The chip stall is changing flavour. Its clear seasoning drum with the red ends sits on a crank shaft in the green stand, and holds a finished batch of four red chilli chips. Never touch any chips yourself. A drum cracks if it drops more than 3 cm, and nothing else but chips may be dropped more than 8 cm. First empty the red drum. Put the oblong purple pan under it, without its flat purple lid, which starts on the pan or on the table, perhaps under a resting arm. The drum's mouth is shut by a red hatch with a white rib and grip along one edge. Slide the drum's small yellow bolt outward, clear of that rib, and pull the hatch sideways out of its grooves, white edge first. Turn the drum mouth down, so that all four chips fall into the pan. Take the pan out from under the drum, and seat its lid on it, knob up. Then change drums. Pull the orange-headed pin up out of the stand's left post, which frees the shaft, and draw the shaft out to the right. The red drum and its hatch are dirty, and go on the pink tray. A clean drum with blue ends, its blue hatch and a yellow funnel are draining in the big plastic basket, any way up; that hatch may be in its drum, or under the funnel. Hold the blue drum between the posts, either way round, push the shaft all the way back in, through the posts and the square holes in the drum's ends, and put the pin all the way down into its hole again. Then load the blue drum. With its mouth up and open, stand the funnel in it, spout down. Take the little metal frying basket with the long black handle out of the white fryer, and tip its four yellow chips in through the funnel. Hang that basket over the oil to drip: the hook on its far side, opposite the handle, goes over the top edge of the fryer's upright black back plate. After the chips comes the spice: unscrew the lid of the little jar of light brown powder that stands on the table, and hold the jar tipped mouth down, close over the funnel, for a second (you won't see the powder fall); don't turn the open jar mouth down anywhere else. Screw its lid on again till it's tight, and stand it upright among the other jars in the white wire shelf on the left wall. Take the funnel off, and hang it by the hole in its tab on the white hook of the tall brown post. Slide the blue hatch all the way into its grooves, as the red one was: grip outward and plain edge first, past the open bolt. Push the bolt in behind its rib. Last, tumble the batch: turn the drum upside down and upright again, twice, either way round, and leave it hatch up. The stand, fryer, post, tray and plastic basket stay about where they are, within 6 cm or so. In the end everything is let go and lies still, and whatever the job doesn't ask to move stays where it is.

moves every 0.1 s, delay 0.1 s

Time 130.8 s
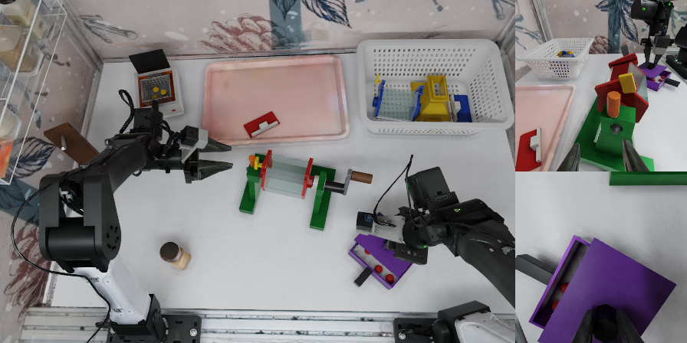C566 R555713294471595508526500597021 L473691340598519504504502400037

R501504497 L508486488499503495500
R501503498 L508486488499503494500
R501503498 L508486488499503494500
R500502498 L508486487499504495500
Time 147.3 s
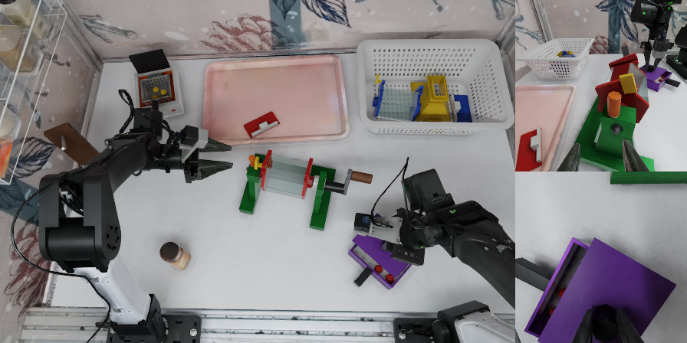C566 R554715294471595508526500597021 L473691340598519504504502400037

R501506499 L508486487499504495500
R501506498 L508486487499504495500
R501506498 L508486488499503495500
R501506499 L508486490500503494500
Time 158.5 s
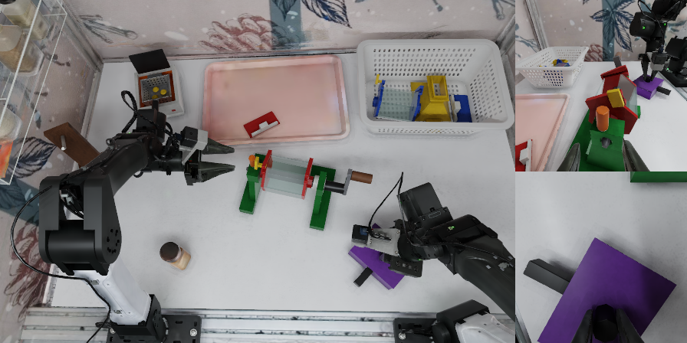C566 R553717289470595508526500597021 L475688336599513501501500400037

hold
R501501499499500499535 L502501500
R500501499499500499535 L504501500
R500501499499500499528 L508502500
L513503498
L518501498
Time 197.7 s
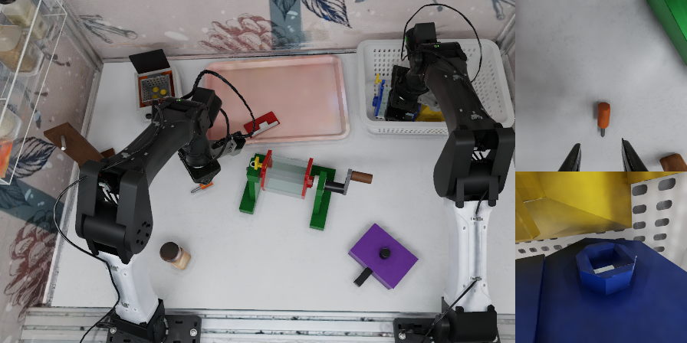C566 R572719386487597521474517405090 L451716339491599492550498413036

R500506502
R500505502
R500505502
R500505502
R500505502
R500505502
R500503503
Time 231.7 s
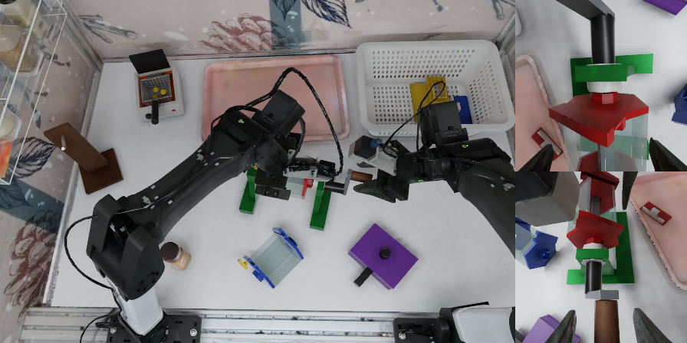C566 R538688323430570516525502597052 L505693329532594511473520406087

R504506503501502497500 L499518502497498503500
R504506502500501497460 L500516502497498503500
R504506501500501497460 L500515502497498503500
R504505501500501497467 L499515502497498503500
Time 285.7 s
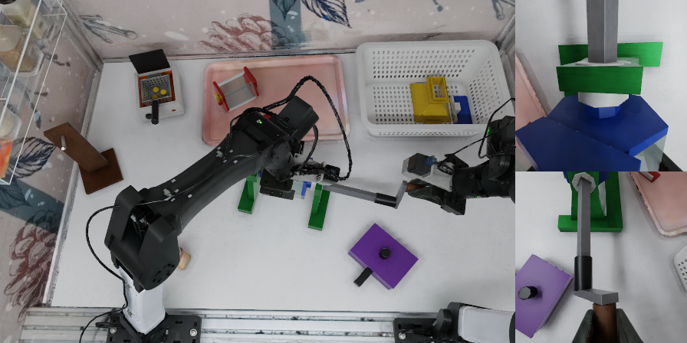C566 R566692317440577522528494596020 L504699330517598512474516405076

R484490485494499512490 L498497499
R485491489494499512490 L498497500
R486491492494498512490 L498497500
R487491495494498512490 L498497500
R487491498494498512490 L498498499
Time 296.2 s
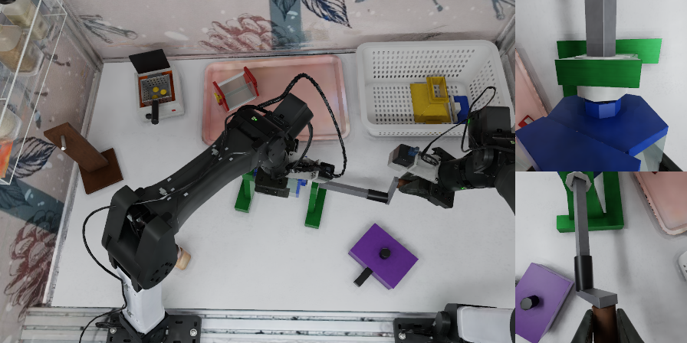C566 R561692320445581519531499595021 L501699330515598511475515404076

R446485506502496519507 L510500497
R443485506502495520500 L512500497502503498490
R440485505501494521500 L514500496502503498490
R442485504502493522500 L516501496501504497490
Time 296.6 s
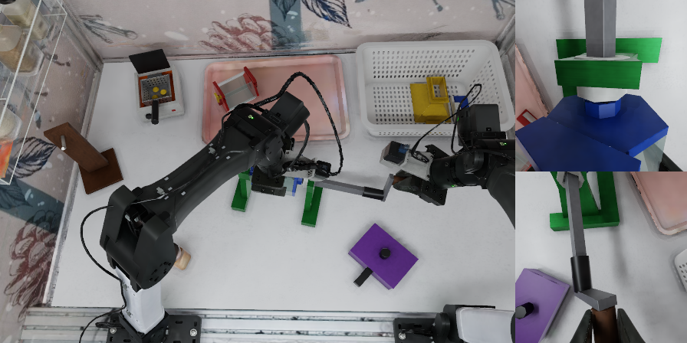C566 R559693322449583521534497594022 L498699331513598512477515404076

R441485503502492522500 L519501495501504496490
R440485502502491523500 L521501494501505496490
R440485502502490523500 L523501494501505495490
R441485501501490523500 L524501494500506494490
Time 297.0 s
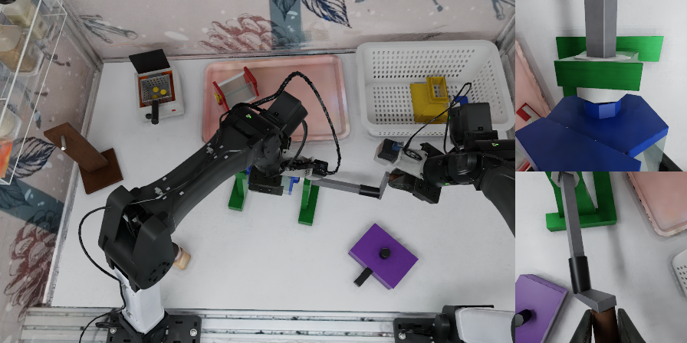C566 R557693323450584523536496593023 L496698332510599513478515404076

R439485501501490524500 L525502493500506494490
R437485501501489524500 L526502493500506494490
R437485501501489524507 L527502493500506494490
R437485500501488524500 L528502492500507493490
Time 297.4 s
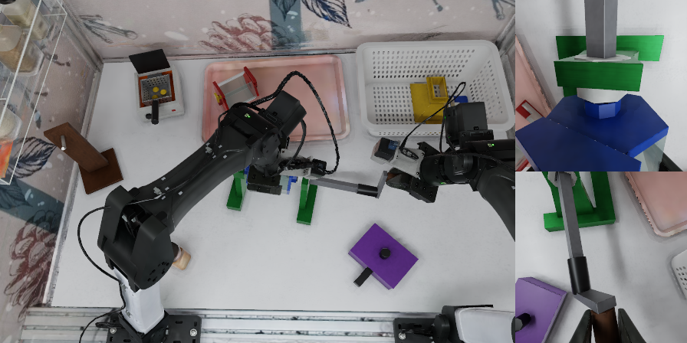C566 R556693324452584524538496593023 L495698332509599513479515403076

R438485500502488525500 L529502492500507493490
R439485499501487525500 L530502492500507493490
R439485499501487525500 L531502492500507493490
R440485499501487525500 L531502492500507492490
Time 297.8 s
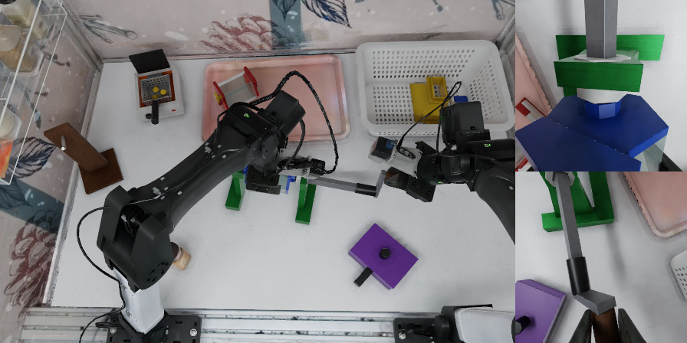C566 R555693324452585524538495592024 L495698332509599514479515403076

R440485499501487525500 L531502492500507492490
R440485499501487525500 L531502492500507492490
R440485499501487525500 L531502492500507492490
R440485499501487525500 L531502492500507492490
R440485499501487525500 L531502492500507492490
R440485499501487525500 L531502492500507492490
R440485499501487525500 L531502492500507492490
R440485499501487525500 L531502492500507492490
R440485499501487525500 L531502492500507492490
R440485499501487525500 L531502492500507492490
R500500500500500500500 L531502492500507492490
L531502492500507492490
R501499499 L531502492500507492490
L531502492500507492490
L531502492500507492490
R500500500500500500500 L531502492500507492490
L531502492500507492490
L531502492500507492490
L531502492500507492490
L531502492500507492490
L531502492500507492490
L531502492500507492490
L531502492500507492490
L531502492500507492490
L531502492500507492490
L531502492500507492490
L531502492500507492490
L531502492500507492490
L531502492500507492490
L531502492500507492490
L531502492500507492490
L500500500500500500490
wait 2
L502500499
L501500499500500500507
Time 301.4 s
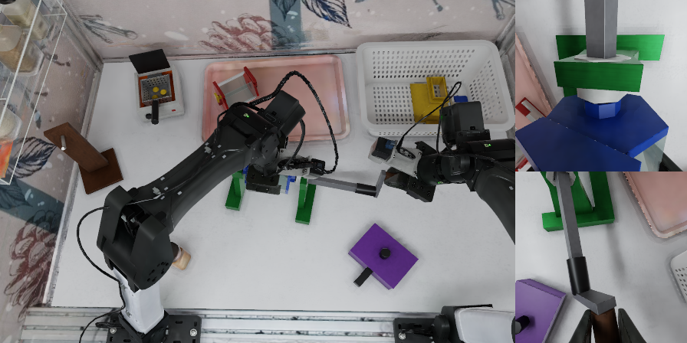C566 R555693324452585524538495592024 L495698332509599514479515403076

R500500500500500501500 L500500500
R500499499500498503500 L498500500499500500500
R500497499500497505500 L496500501
R499496498500495507500 L492500502497499501500
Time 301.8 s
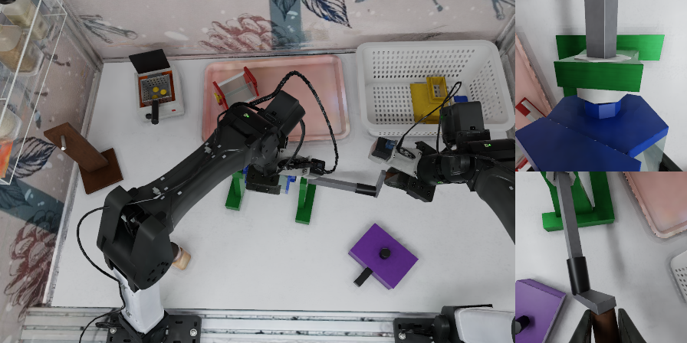C566 R555693324452584524537495593024 L495698332509599514479515403076

R498495497500494508500 L489500503497499501500
R498494497501493509500 L486500504496499502500
R498493498501493509500 L485500504496499503500
R498493498501494507500 L485500504497499504500
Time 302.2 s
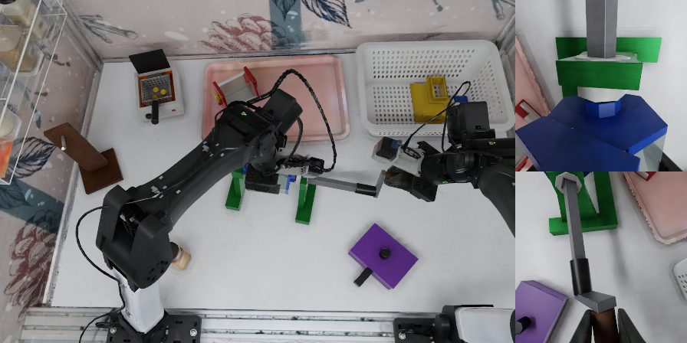C566 R555692324445581522534498594023 L495698332511599511480513403076

R498493498502494506500 L482500505497499505500
R499492498502494506500 L479500506497498506500
R499492498502495506500 L479500506497498507500
R499491498502494506500 L477500507497498508500
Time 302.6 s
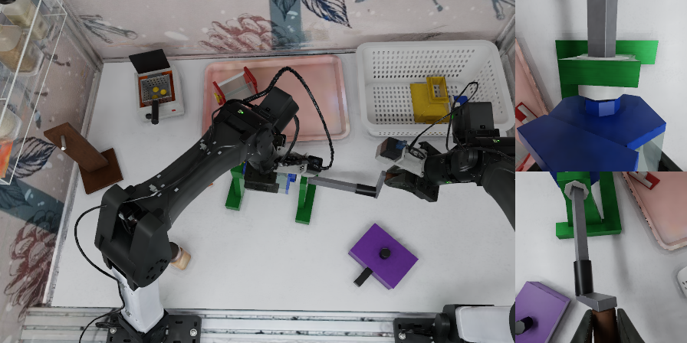C566 R555692324440577520531500595022 L495698332514599509480512403076

R499491498502494507500 L474501508497497509500
R499491499502494507507 L474500508498497509500
R499490499503494507500 L473500508498497510500
R500490500503495505500 L473501508499497510500
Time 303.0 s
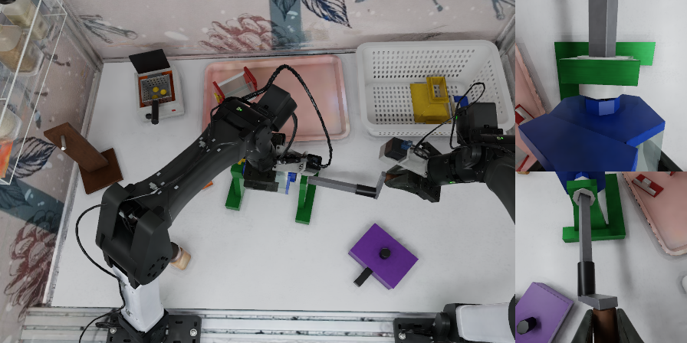C566 R554691323435574517528502596021 L495698332516599507480510403076

R500491500503495504500 L473501508499497510500
R500491501503496503500 L473501508500497510500
R500492502504497502500 L473501508500497511500
R500492502504497501500 L473501508500497511500
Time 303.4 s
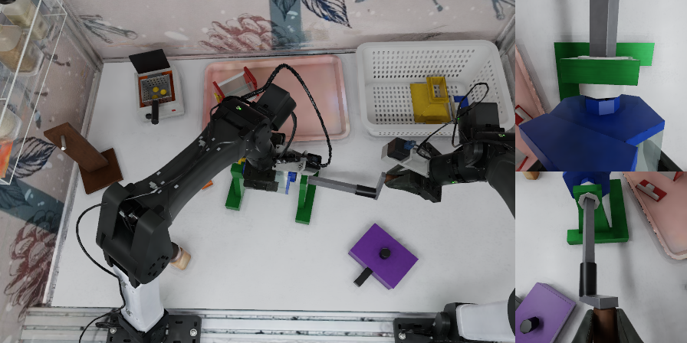C566 R554691322432572515526504597020 L495698332516599506480509402076

R500492502504498501500 L473501508500497511500
R500492502504498501500 L473501508500497511500
R500492502504498501500 L473501508500497511500
R500492502504498501500 L473501508500497511500
R501492502504498501500 L474501508500497511500
R500492502504498501500 L475501507501497510500
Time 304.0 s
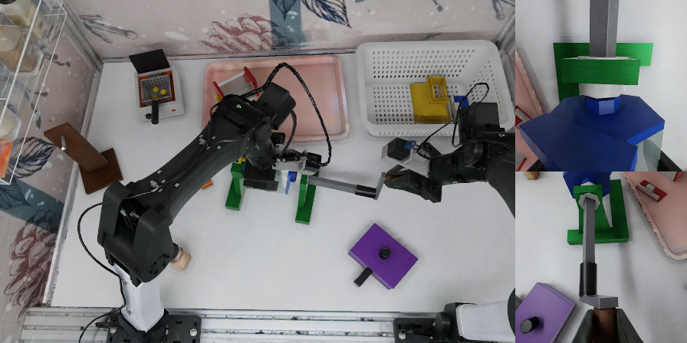C566 R554691322432572515525504597020 L495698332516599504480507402076

R500493502503498501500 L475501507502497510500
R501494501503499501500 L475501507502497510500
R501495501 L475501507503497510500
R501496501 L476501507503497511500
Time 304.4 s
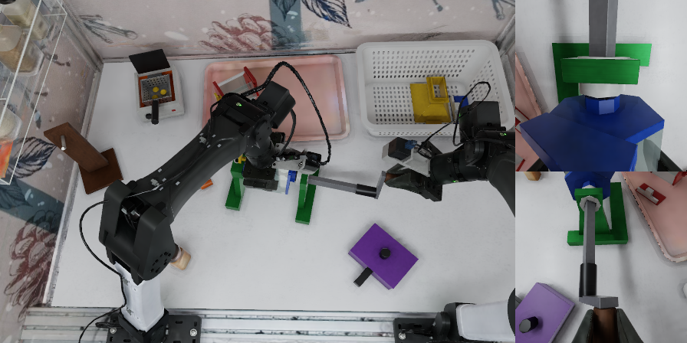C566 R554690323431571515524502597020 L495698332516599503480506402076

R501496501 L475501507503497511500
R501496501 L475501507503497511500
R501496501502499500507 L475501507503497511500
R501496501 L476501507503497511500
R501496501 L476501507503497511500
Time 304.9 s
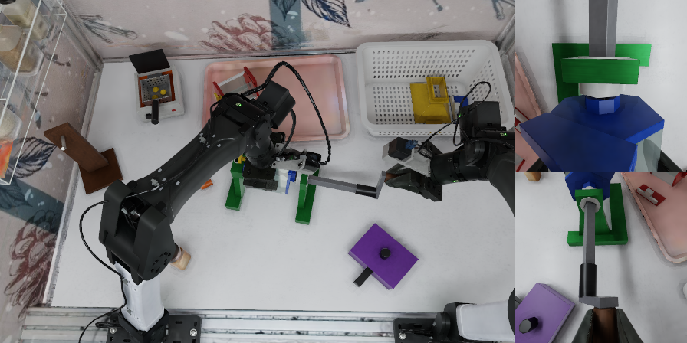C566 R554690323431571515524502597020 L495698332516599503480506402076

R501496501 L476501507503497510500
R501496501 L476501508503497510500
R501497501 L476501508503497510500
R501498500 L476501507503497510500
L477501507503497510500
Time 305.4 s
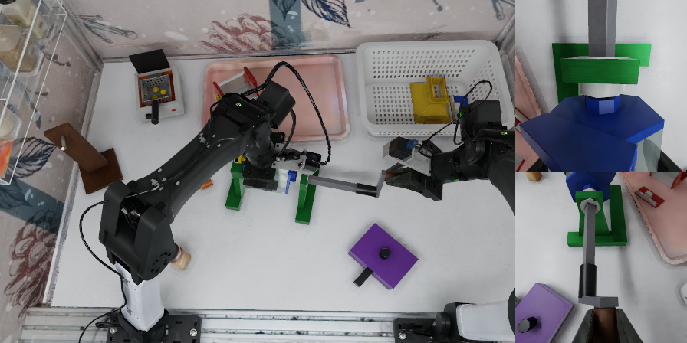C566 R554689323431571516523501597020 L495698332516599503480506402076

R500500500 L500500500500500500500
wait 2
L498500501
L498500500
L499500500
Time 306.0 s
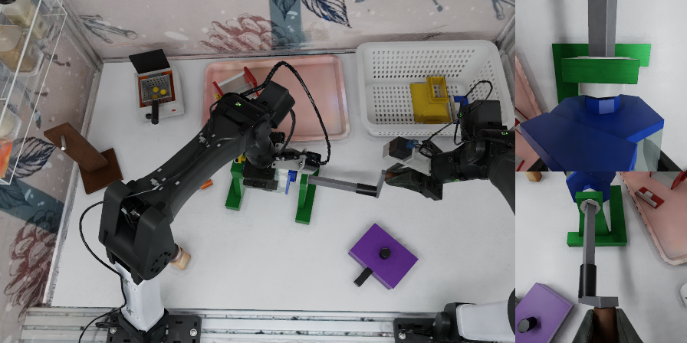C566 R554689323431570516523501597020 L495698332517599502480506402076

L500500500500500500500
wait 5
L500500500501500500490
L500500501501501499490
L501501501501502498490
L501502501501502496490
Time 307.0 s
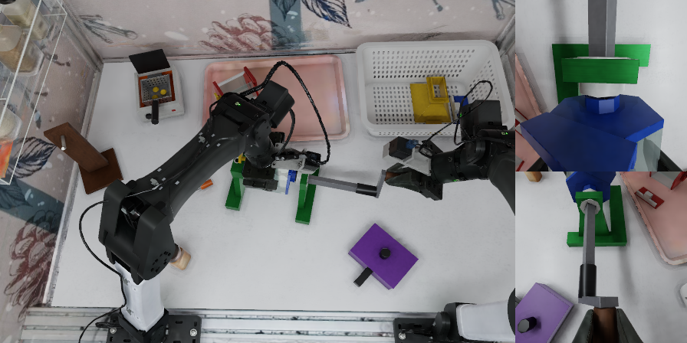C566 R554689323431570516523501597020 L495698332517598502479506402076

L502502502501503495490
L502502502502503495490
L502502501502502496490
L502501501502501497490
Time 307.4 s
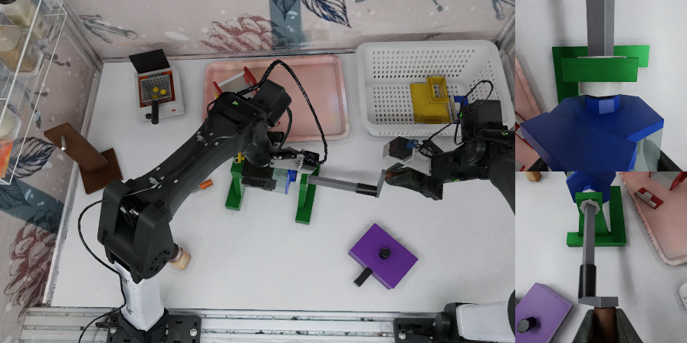C566 R554689323431570516523500597020 L495698332520598501477506403076

L502501501502500497490
L502501501502500497490
L502501501502500497490
L502501501502500497490
L502501501502501497490
L502501501
hold
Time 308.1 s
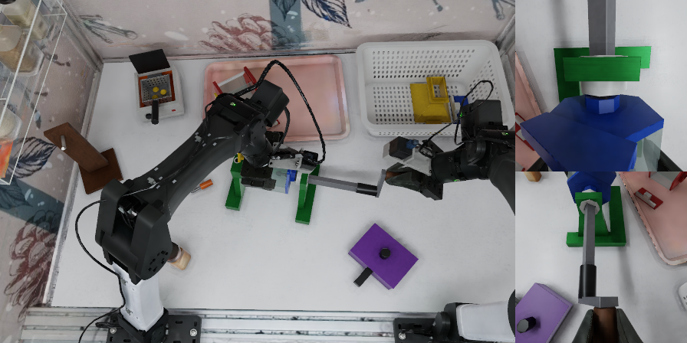C566 R554689323431570516523500597020 L495699333522597501477507403076

L501499498
L501499498
L501499498
L501499498
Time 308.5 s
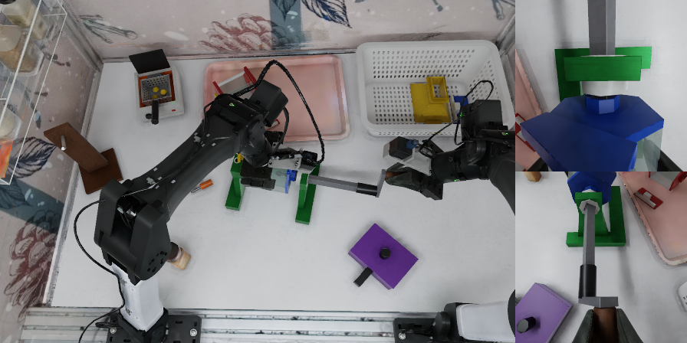C566 R554689323431570517523500597020 L495699333523597502477507403076

L501499498
L501499498
L501499498
L501499498
L501499498
L501499499
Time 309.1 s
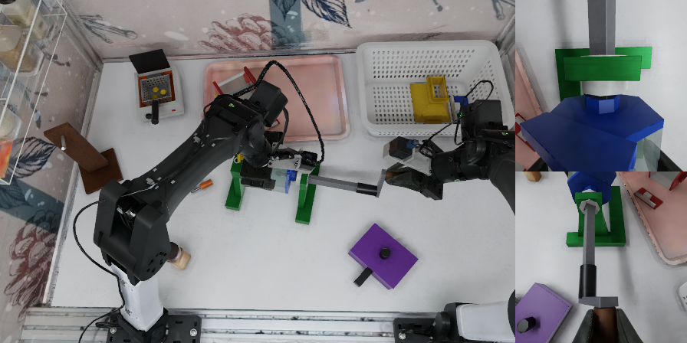C566 R554689323431570516523500597020 L495699333523597502477508403076

R499500500 L501499499
R497499501 L501499499
R494498502 L501499499
R492497503 L501499499
R488497503 L501499499
R485497504 L501499499
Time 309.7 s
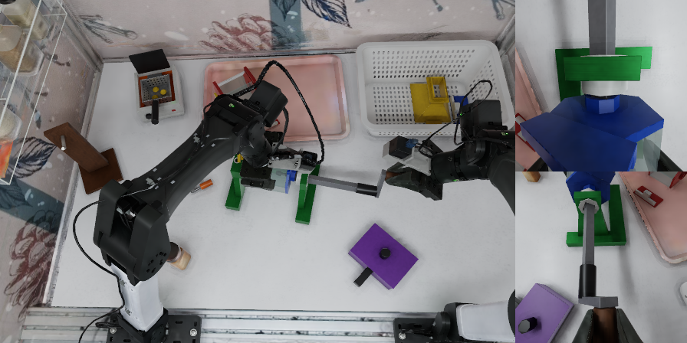C566 R554689323432571516525502597020 L495699333523597502477508403076

R485496503 L501499499
R486496504
R488496504
R488496504
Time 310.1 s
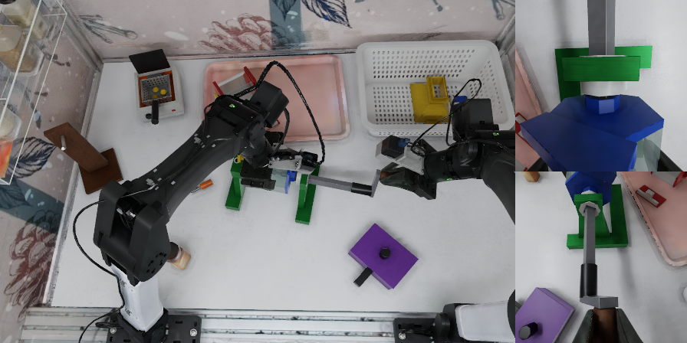C566 R551690323432572515525502597020 L495699333522597503477508403076

R487497504
R487497504
R488497504
R490497503
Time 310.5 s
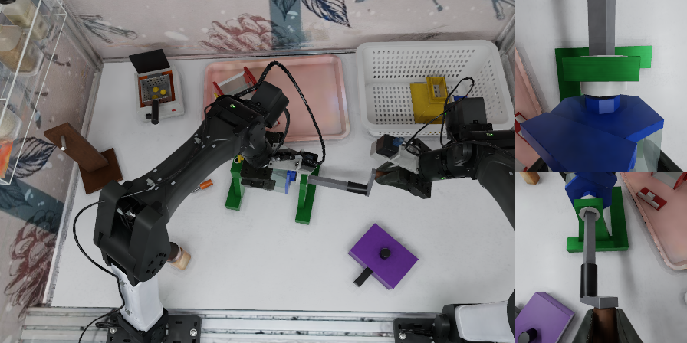C566 R549689324432572515525502597020 L495699333522597503477508403076

R492497503
R493497503
R494497503
R495497503502499502500
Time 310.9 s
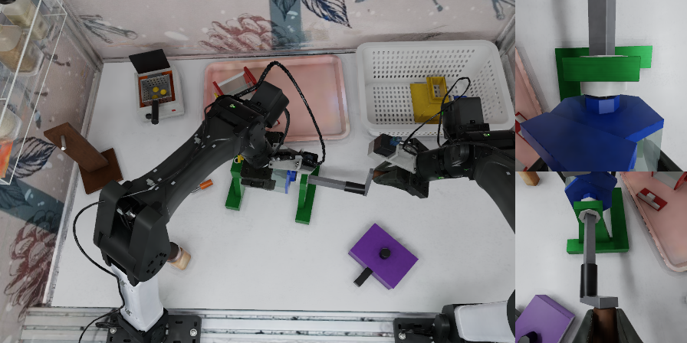C566 R548689324432572515525503597020 L495699333522597503477508403076

R495497503
R495497503
R495497502
R495497502
R495497502
R495497502
R495497502
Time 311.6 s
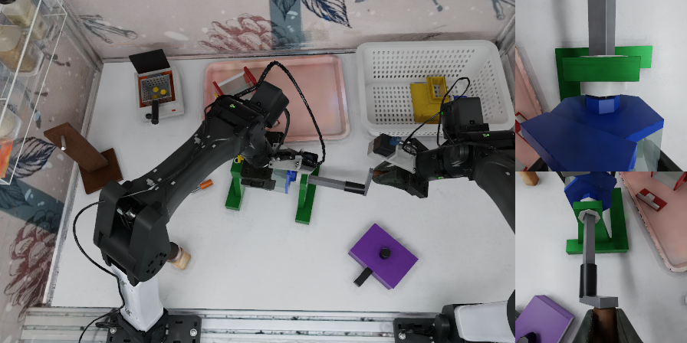C566 R548690324432572516525502597020 L495699333522597503477508403076

R495497502
R496497502
R496497502
R498497502
R498497501
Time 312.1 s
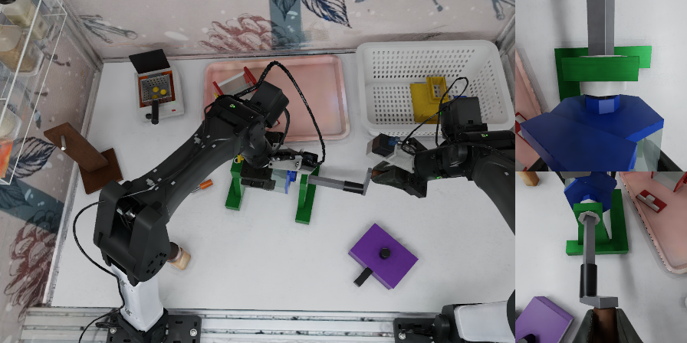C566 R547689324432571516524502597020 L495699333522597503477508403076

R498497501
R498497501
R498497501
R498497501
R498497501
R498498501
R498498501
R498498501
R497498501
R495498501
R491498502501499501500
R489498503
R487498504
R485498504
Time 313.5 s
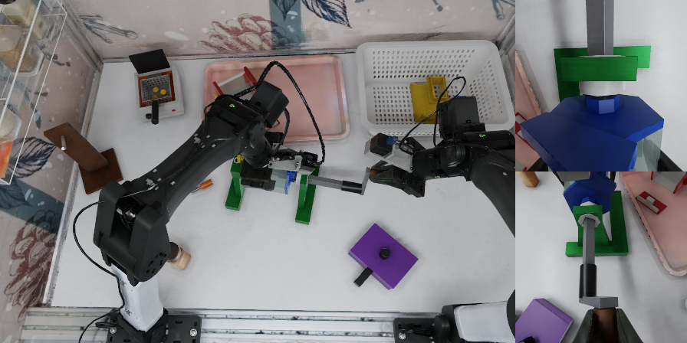C566 R546689325432571516524502597020 L495699333522598502477508403076

R485499504
R486499504
R490500503
R490500503
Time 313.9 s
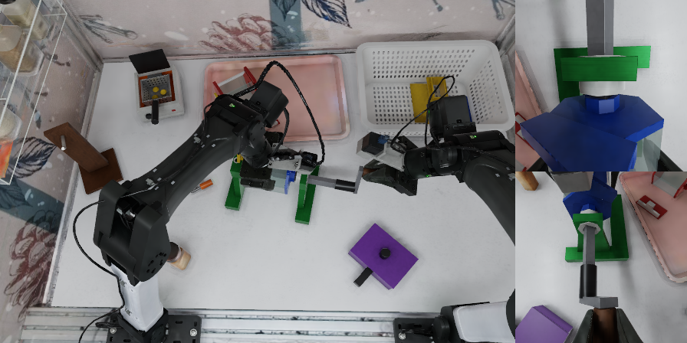C566 R543689326432571516524501597020 L495699333522598502477508403076

R489500504
R489500504
R487500504
R488500504
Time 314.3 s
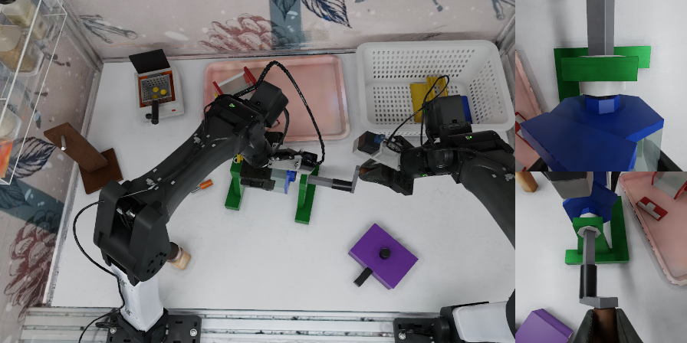C566 R541689326432571516525501597020 L495699333522598502477507403076

R490500504
R490501504
R491500504
R491500504
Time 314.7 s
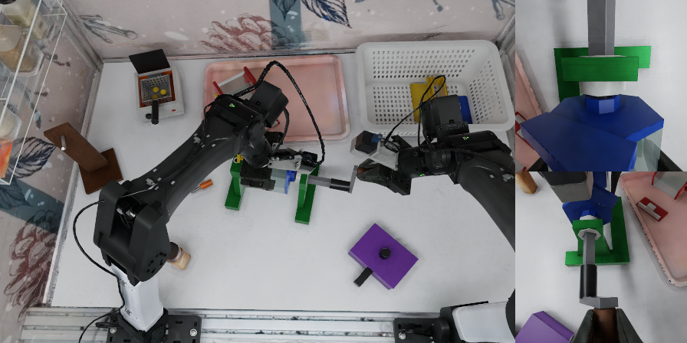C566 R540689326432571516525502597020 L495699333522598502477507403076

R492500504
R492500504
R493500504
R493501504
R493500504
R493500504
R493501504
R494500504
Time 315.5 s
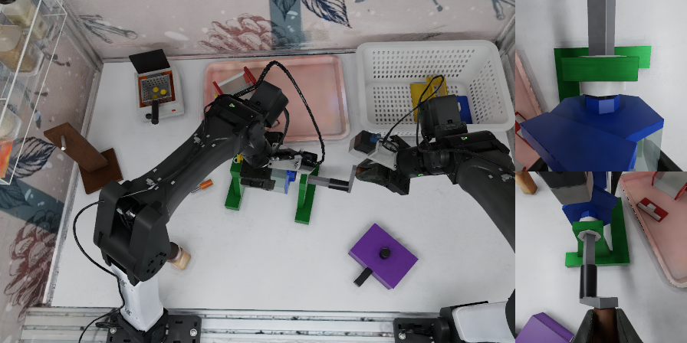C566 R539689326432571516525502597020 L495699333522598502477507403076

R494500504
R494500503
R495500503
R496500503
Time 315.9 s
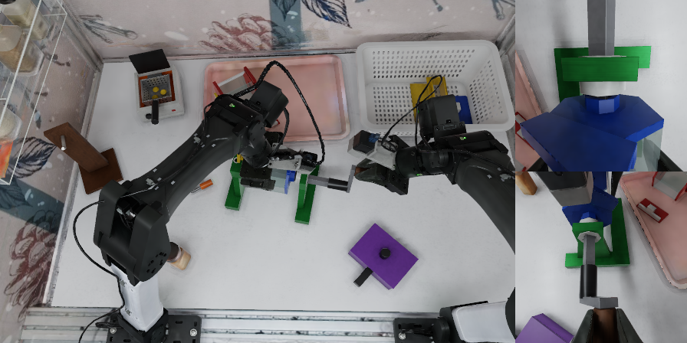C566 R539689326432571516525502597020 L495699333522598502477507403076

R496500503
R496500503
R496500503
R496501503
R496500503
R498500502
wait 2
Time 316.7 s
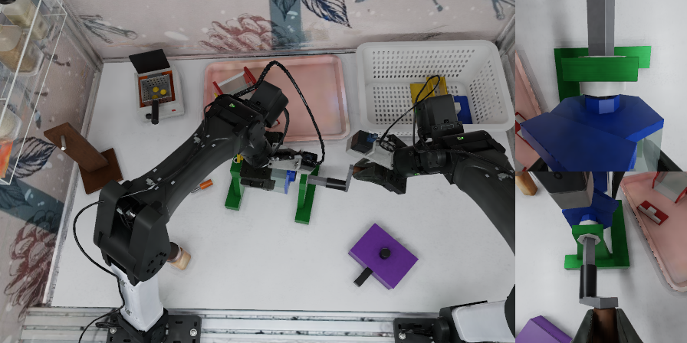C566 R538689327431571516524501597020 L495699333522598502477508403076

hold
R498499501
R496499501
R493498502
R491497502
R489498502
R488498502
